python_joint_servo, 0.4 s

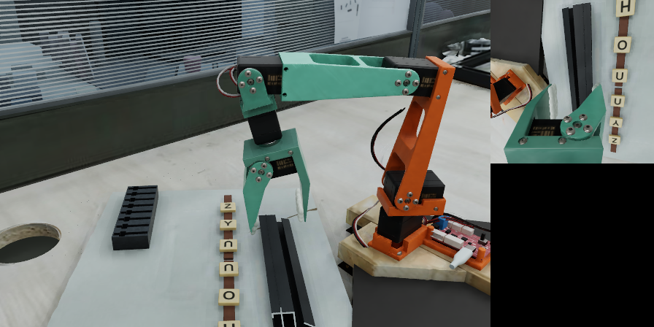R joints -15 -12 4 107 5, 108 36 82, -26 -10 -96, 94 18 -27, 34. Camera 53 400 298, 21 -88 -42, -97 -23 -1
arm.servo_j([-0.260, -0.202, 0.072, 1.870, 0.086])
arm.gripper.move(0.034)

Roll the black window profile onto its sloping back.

arm.servo_j([-0.336, -0.020, -0.037, 1.890, 0.077])
arm.gripper.move(0.027)
